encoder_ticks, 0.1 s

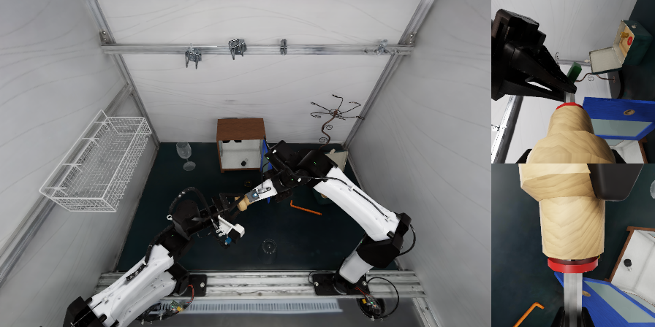R joints 48 96 112 -78 -4 -72, 244 -14 288, 26 38 -89, 80 43 42, 12. L joints -35 43 26 15 27 87, 205 73 278, 47 -88 -2, -7 -1 -100, 54. Camera -130 65 883, 64 -1 -77, -1 -100 1
2595,3143,3317,1156,2002,1228,12,1653,2535,2344,2219,2360,3039,54

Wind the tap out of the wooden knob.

2591,3140,3315,1154,1998,1223,0,1661,2539,2352,2204,2385,2610,13
